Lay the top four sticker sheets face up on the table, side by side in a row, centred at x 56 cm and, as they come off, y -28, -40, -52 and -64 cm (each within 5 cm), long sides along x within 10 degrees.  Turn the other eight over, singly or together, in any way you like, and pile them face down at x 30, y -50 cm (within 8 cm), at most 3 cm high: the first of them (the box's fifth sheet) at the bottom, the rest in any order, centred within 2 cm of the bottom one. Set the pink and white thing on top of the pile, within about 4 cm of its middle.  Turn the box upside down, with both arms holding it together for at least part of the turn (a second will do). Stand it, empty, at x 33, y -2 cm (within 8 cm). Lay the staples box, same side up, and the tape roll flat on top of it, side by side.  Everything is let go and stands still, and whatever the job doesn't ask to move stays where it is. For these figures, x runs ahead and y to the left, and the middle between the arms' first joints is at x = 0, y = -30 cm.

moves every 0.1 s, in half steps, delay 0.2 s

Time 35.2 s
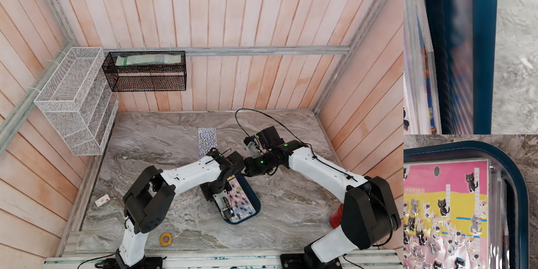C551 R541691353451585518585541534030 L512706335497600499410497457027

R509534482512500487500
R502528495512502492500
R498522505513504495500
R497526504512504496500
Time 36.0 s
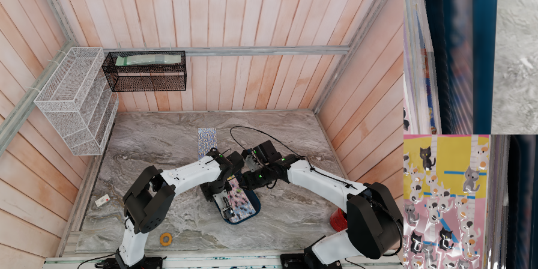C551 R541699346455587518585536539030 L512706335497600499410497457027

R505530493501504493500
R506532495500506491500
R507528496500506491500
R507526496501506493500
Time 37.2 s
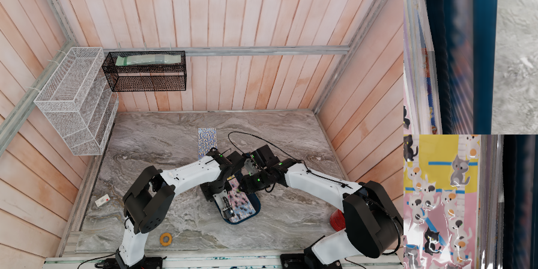C551 R542704345457589518586534538030 L512706335497600499410497457027

hold
hold
hold
R495498498500500500511 L500500500500500500526
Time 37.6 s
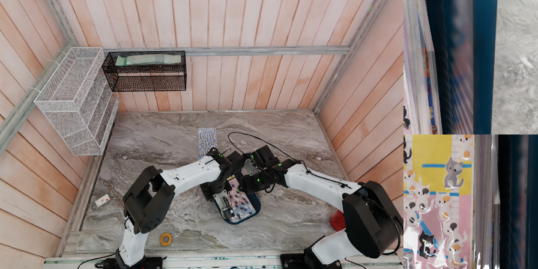C551 R542704345458589519587533537030 L512706335497600499410497457027

R489498496500500500511 L500502500500500500526
R487500493500500500507 L500500500500500500514
R487500493
R490500494
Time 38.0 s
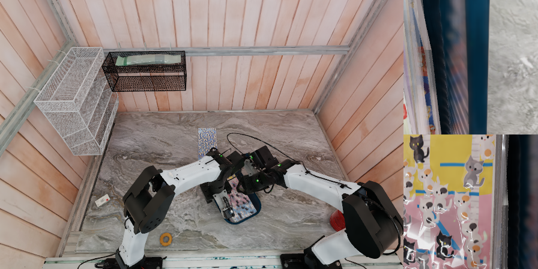C551 R540704344458589519586533538040 L512706335497600499410497457052

R495498498 L500502500
hold
hold
hold
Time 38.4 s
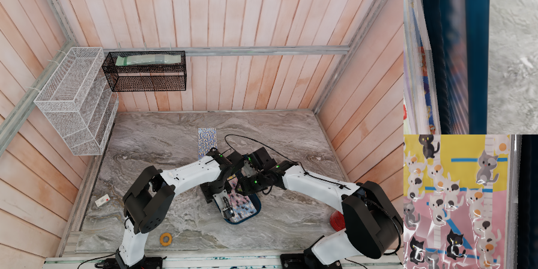C551 R539704343458589519587533538041 L512706335497600499410497457052

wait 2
R496502500
R491504500
R492504497 L500500500
R496504496
R498506496 L500500500500500500515
R499504498 L500500500500500500515
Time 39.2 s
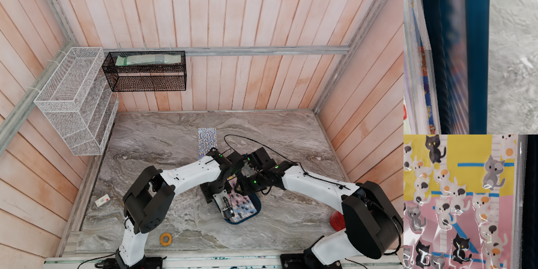C551 R538704343458588520587533538041 L512706335497600499410497457052

R498504496497498499500 L504500503502500499508
R499504494 L507500505
R496494493495496503500 L507502505
R494484492494496505500 L505502506
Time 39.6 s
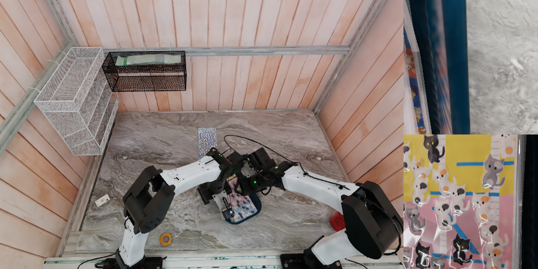C551 R538704344458589520587533537041 L511706335496600498410495457066

R495472494488496520491 L504504504
R497460499484496535491 L504506504
R489448496478494549490 L504506504
R480442492478492558494 L502506504
R470436486480488562487 L500506500
